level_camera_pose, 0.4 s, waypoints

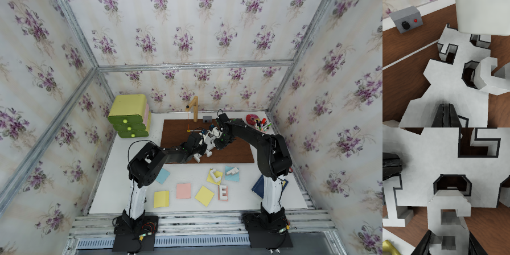R 159 802 524, -14 98 17, 78 1 62, 38. L 64 812 548, 48 57 66, 81 0 -59, 6. Camera 866, -1 77 64, 100 2 0
R540701381486598517578501562038 L516703387548557566581500441006

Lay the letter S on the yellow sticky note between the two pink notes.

R547697347485597521581500559031 L516704387547559566581500442006
